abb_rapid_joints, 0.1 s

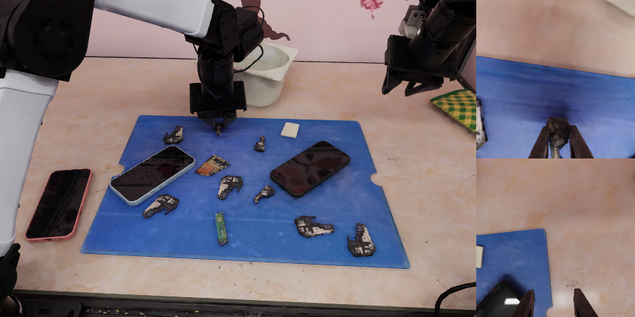R joints 5 94 73 -45 0 13, 385 -269 132, 41 3 -91, -11 -99 -9, 35. L joints -34 127 98 -49 -10 -41, 404 59 29, 28 4 -96, 13 -99 0, 16. Camera -154 -1 445, 74 3 -68, 4 -100 0
T_ROB_R: MoveAbsJ [5.3,93.7,73.1,-44.9,0.3,12.9], vmax, fine, tool0;
T_ROB_R: g_MoveTo 34.8;
T_ROB_L: MoveAbsJ [-34.3,126.6,98.2,-49.1,-10.3,-41.4], vmax, fine, tool0;
T_ROB_L: g_MoveTo 16.4;

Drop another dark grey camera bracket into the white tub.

T_ROB_R: MoveAbsJ [5.3,94.2,73.2,-45.0,0.0,13.0], vmax, fine, tool0;
T_ROB_R: g_MoveTo 35.1;
T_ROB_L: MoveAbsJ [-33.9,125.3,99.7,-53.1,-9.8,-40.6], vmax, fine, tool0;
T_ROB_L: g_MoveTo 0.0;
